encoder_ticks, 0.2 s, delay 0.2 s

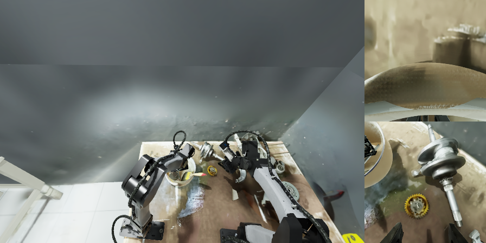R joints 3 75 53 -36 -25 -37, 316 -144 152, 46 44 -77, 72 -69 3, 52. L joints -29 101 56 -29 -15 -42, 323 101 21, 34 10 -94, 27 -96 -1, 18. Camera -79 66 854, 68 4 -73, 9 -100 3
2078,2904,2648,1639,1764,1628,52,1720,3202,2680,1713,1882,1566,18

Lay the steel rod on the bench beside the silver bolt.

2078,2904,2648,1639,1764,1628,53,1727,3208,2677,1728,1884,1570,17
